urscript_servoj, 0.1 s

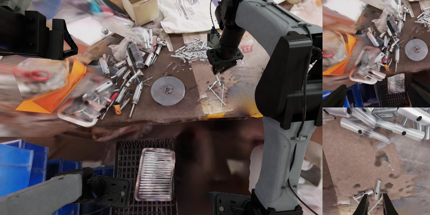R joints 12 136 120 -75 0 -10, 444 -134 43, -3 -1 -100, 37 -93 0, 23. L joints 13 77 98 -83 6 12, 276 274 301, 48 0 -88, -1 -100 -1, 92. Camera 53 1 545, 40 10 -91, 12 -99 -6
servoj([0.2084, 2.3779, 2.0911, -1.3172, 0.0029, -0.1689]) # right
rq_move(193) # right
servoj([0.2302, 1.3393, 1.7040, -1.4503, 0.1113, 0.2141]) # left
rq_move(0) # left

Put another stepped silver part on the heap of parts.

servoj([0.2047, 2.3645, 2.0663, -1.2975, 0.0000, -0.0568]) # right
rq_move(190) # right
